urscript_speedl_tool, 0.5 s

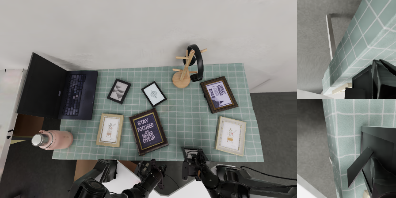R 154 786 -85, -10 93 35, 7 -34 94, 11. L 4 836 -139, 48 80 36, -31 -23 92, 0. Camera 893, -9 96 27, 100 9 0

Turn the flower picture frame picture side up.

speedl(in_tool([0.001, -0.001, 0.001, 0.00, 0.00, 0.00]), a=5) # right
rq_move(255) # right
speedl(in_tool([-0.001, 0.000, -0.001, 0.00, 0.00, 0.00]), a=5) # left
rq_move(255) # left
